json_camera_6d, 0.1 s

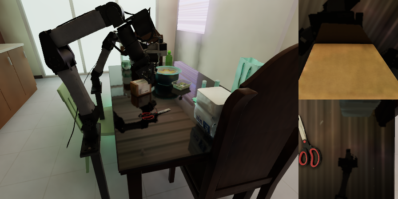R -4 -93 606, 44 74 51, 24 46 -86, 92. L -31 -138 1142, 0 94 35, 66 26 -71, 92. Camera 501, 0 -88 -47
{"right": {"position": [-0.004, -0.093, 0.606], "rotation": [0.868, -0.496, -0.025, 0.235, 0.456, -0.858], "gripper": 0.092}, "left": {"position": [-0.031, -0.138, 1.142], "rotation": [0.755, -0.227, 0.615, 0.655, 0.261, -0.709], "gripper": 0.092}}

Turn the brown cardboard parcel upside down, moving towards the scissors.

{"right": {"position": [-0.004, -0.093, 0.606], "rotation": [0.868, -0.496, -0.026, 0.235, 0.456, -0.858], "gripper": 0.092}, "left": {"position": [-0.037, -0.118, 1.153], "rotation": [0.746, -0.208, 0.632, 0.661, 0.341, -0.668], "gripper": 0.092}}
